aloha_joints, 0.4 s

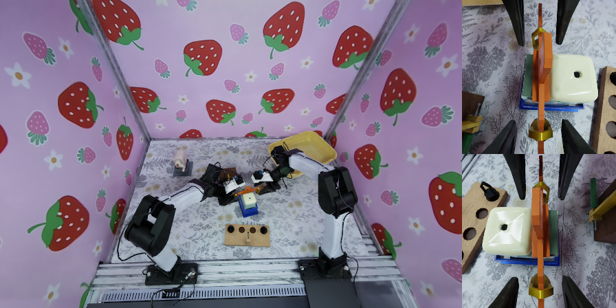R joints 18 117 87 -60 -44 -86, 328 -72 99, -21 67 -71, 96 27 -4, 45. L joints -29 94 54 -16 31 36, 297 44 98, 17 -69 -71, -96 -26 3, 46. Camera -128 76 911, 64 -2 -77, -3 -100 0
[-0.507, 1.641, 0.945, -0.282, 0.538, 0.632, 0.51, 0.321, 2.042, 1.522, -1.044, -0.776, -1.505, 0.50]

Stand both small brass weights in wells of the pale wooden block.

[-0.507, 1.642, 0.945, -0.281, 0.546, 0.629, 0.32, 0.321, 2.042, 1.522, -1.044, -0.776, -1.505, 0.32]
